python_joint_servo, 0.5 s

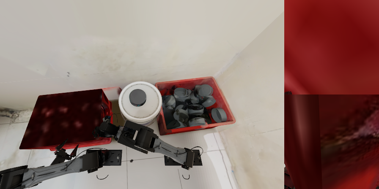R joints 70 148 76 34 -15 75, 148 315 -96, 1 81 -59, 5 -59 -80, 92. L joints 103 158 81 -72 55 16, 79 492 -90, 91 -28 -30, 41 65 64, 82. Camera 52 5 728, 44 0 -90, 0 -100 0
right.servo_j([1.229, 2.577, 1.325, 0.594, -0.264, 1.312])
right.gripper.move(0.092)
left.servo_j([1.805, 2.752, 1.420, -1.257, 0.967, 0.273])
left.gripper.move(0.082)

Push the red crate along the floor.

right.servo_j([1.238, 2.569, 1.326, 0.585, -0.257, 1.318])
left.servo_j([1.798, 2.752, 1.407, -1.240, 0.973, 0.266])
left.gripper.move(0.080)
